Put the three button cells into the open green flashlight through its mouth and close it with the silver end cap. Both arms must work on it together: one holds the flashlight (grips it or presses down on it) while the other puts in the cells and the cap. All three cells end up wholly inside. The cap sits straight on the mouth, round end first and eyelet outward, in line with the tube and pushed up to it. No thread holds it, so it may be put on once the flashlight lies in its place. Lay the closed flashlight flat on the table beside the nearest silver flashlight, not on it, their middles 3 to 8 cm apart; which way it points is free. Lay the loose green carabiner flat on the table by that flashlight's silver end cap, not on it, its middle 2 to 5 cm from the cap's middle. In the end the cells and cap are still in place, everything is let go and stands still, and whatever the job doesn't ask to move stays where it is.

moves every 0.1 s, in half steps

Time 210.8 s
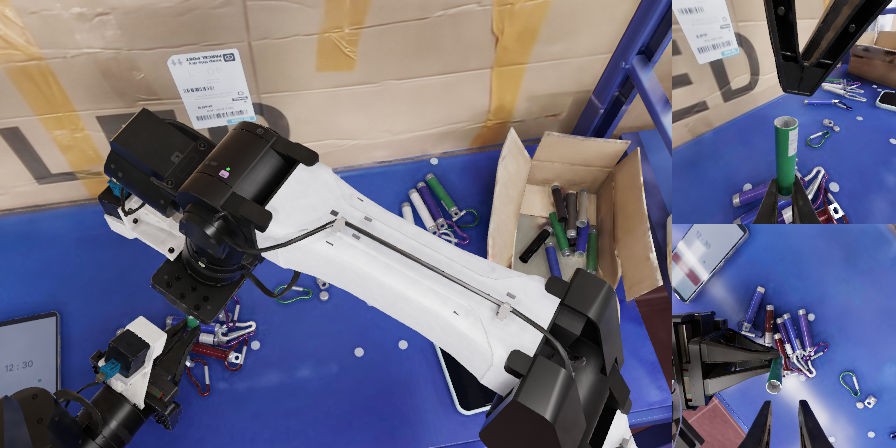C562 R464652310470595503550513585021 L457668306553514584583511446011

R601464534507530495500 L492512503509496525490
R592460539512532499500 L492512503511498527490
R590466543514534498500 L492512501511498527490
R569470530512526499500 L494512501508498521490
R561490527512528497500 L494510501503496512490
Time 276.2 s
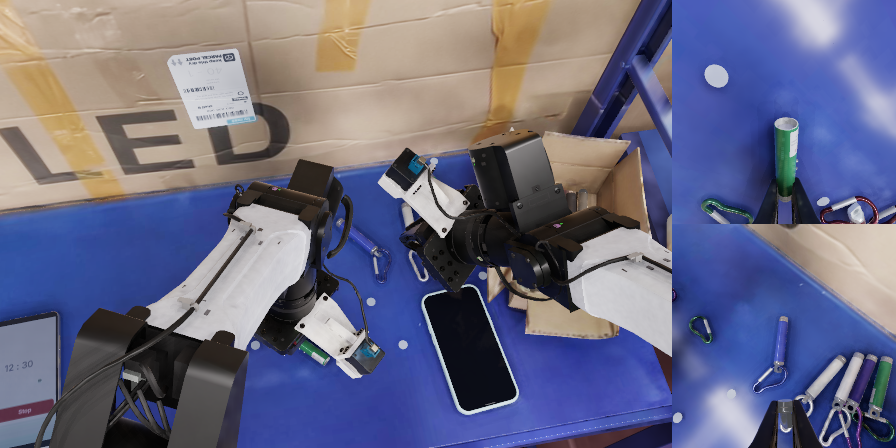C562 R518667334447575539560501580012 L484684308497600493441492420012

L500500500500500500514
L500500500500500500511
hold
hold
hold
L500486500500500500506
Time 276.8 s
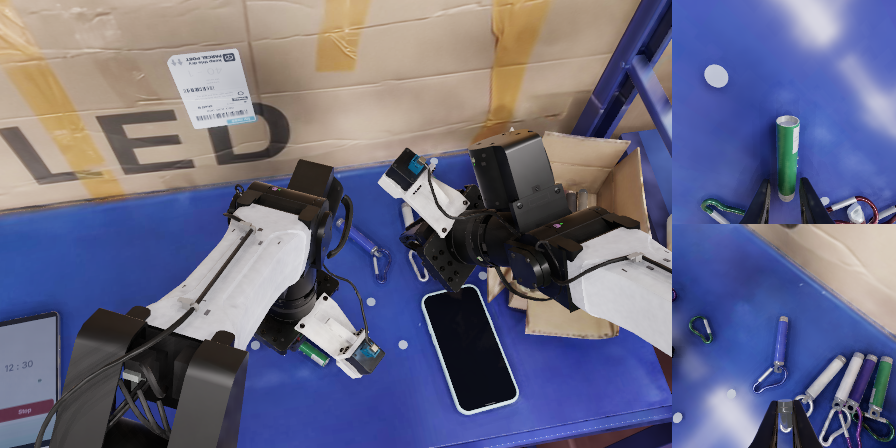C562 R518667334447575539560501580012 L484684308497600493441492420024

L500472500500500500506
L500448500
L502428502
L500422500
L498422498
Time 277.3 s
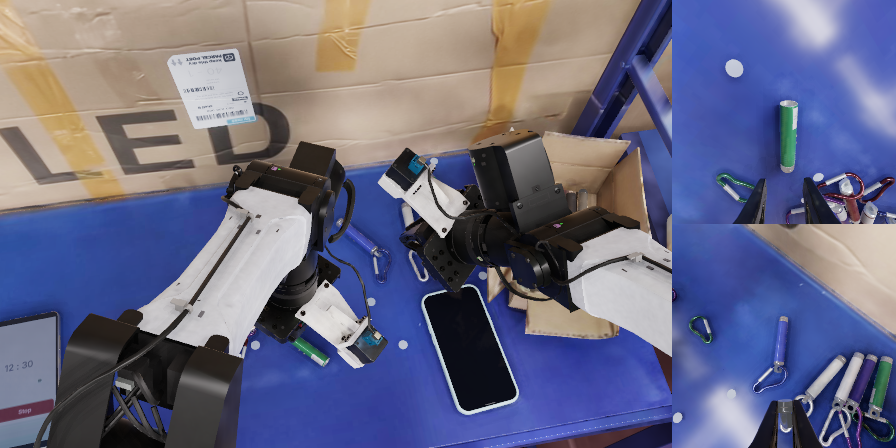C562 R518667334447575539560501580012 L484677309497600491441491420029

L499438494504460502500
L499456494505418505500
L497470494507384507500
L498474498509368509500
L500474500509360509500
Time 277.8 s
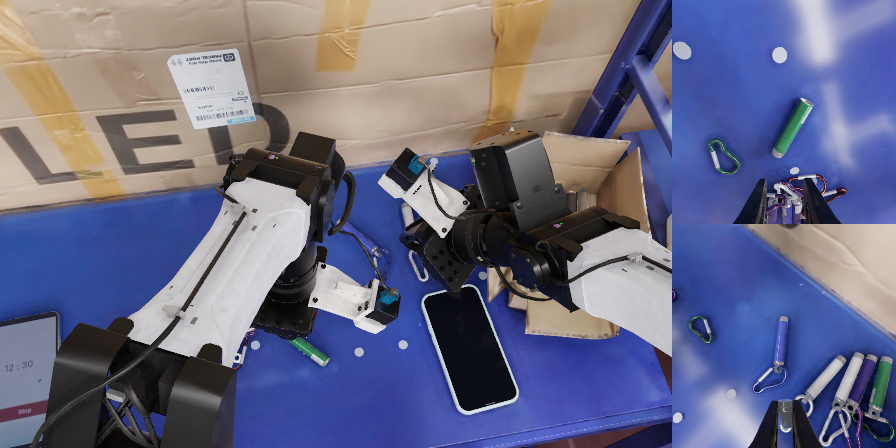C562 R518667334447575539560501580012 L484674308496599490489489401029

L500474502511354509500
L500474504511352509500
L501476506513352510500
L501476506513352510500
L501476506513350510500
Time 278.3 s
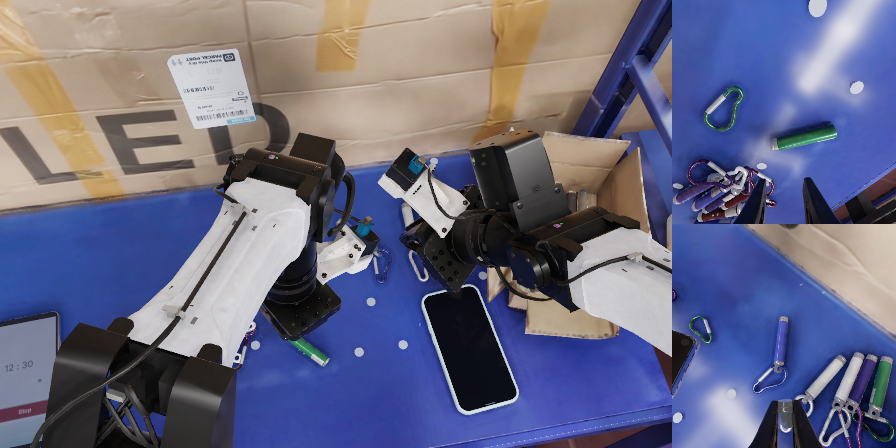C562 R518667334447575539560501580012 L484674308495599489570495428029

L501476506513350510500
L501476506513350510500
R495500477 L501476506513350510500
R490502452502500502500 L501476506513350510500
R487502428503502504500 L501476506513360510500
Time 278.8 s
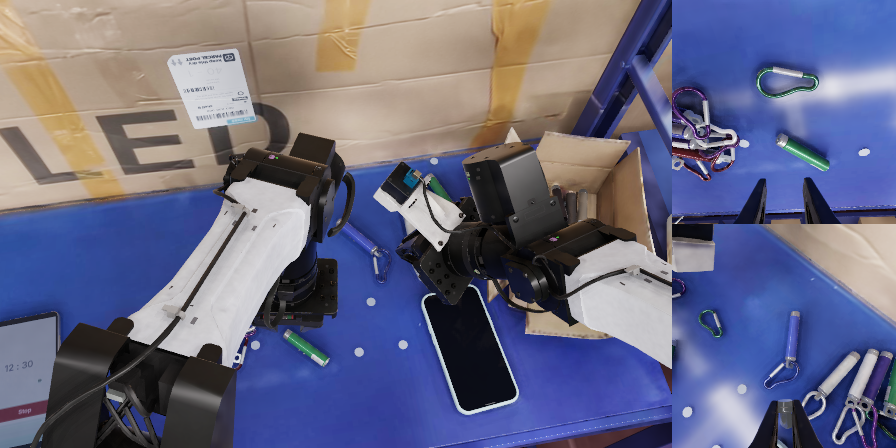C562 R516668329446575537558501581012 L484674308495599489599506508029

R485494422505504507500 L502476504513370508500
R486486436507506507500 L502476504511388505500
R479488443507508507500 L501480506508418499500
R475494443507510507500 L501486506503444492500
R476498449505510507500 L501488506501464490500
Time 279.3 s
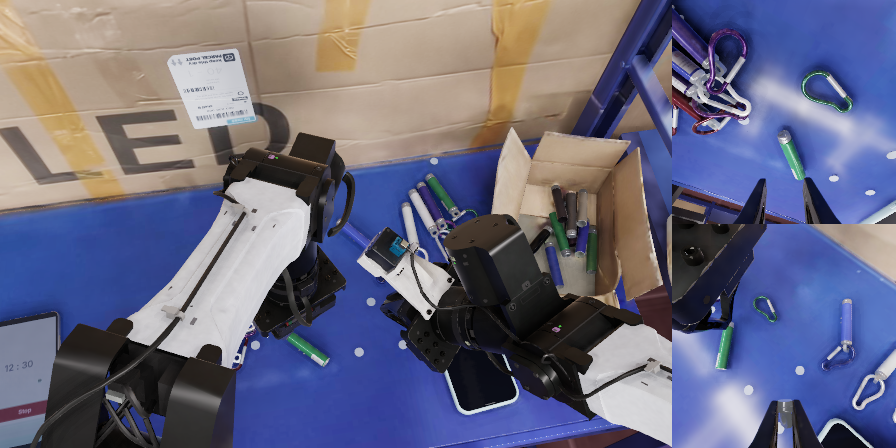C562 R511669311442573537555501583012 L485674308498599488581508558029

R467498456505512507500 L501498508498470484500
R458496463507514509500 L497508512492468479500
R465496476507514507500 L495510511494472481500
R465498486507514507500 L497514512492474481500
R468494496507516509500 L503512512492478481500
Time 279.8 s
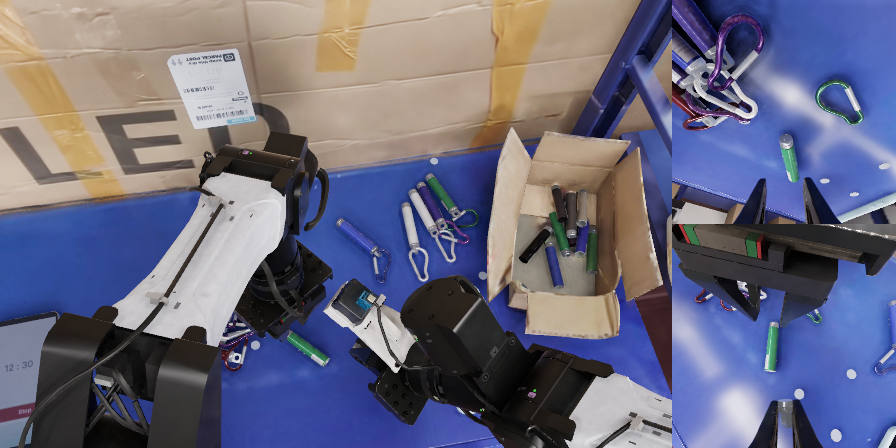C562 R502670301440571538555501583012 L484676308509598483571506570029

R466498496507514507500 L503512512494478481500
R471506492503512504500 L500512514496480483500
R482514502504512502500 L500508516498482484500
R489516511504512502500 L500508514498482486500
R494518515504510502500 L501510512496484485500
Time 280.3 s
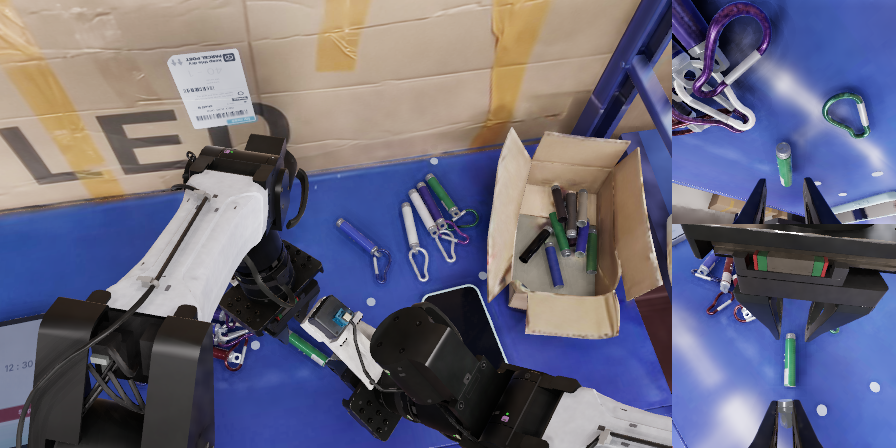C562 R496671298440569540557501582012 L484678309520596479564504577029

R494516513502508502500 L499508512497486488500
R494514513502508502500 L499504512499490490500
R494514513502508502500 L499500512503492494500
R497518512502506502500 L499498512502494496500
R499514510502506502500 L497498512502494496500
